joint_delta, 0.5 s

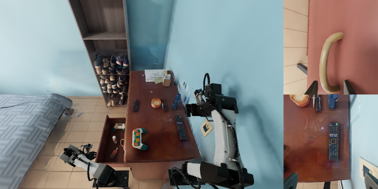R joints -14 77 98 -85 -7 -10, 270 -274 305, 45 1 -89, -3 -100 -2, 94. L joints 66 198 134 -58 38 65, 228 479 -332, 39 -64 -67, 4 -71 70, 36. Camera -96 43 839, 70 -1 -72, -2 -100 0

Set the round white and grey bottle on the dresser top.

L451156079825442375543
